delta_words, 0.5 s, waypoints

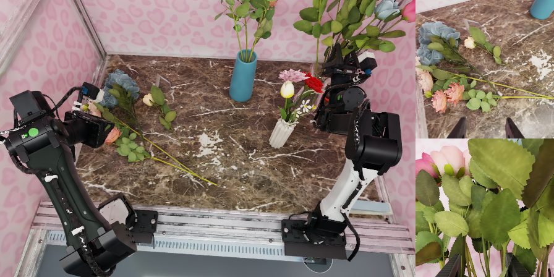R 430 574 612, 9 -48 87, 97 26 5, 46. L -284 590 349, 28 72 64, 92 0 -40, 40. Camera 871, 0 89 46, 100 0 0

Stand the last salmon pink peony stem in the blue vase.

R right 4 up 37 near 89 tipnear 2 tipright 1 open 1 L right 0 tipaway 0 open 1
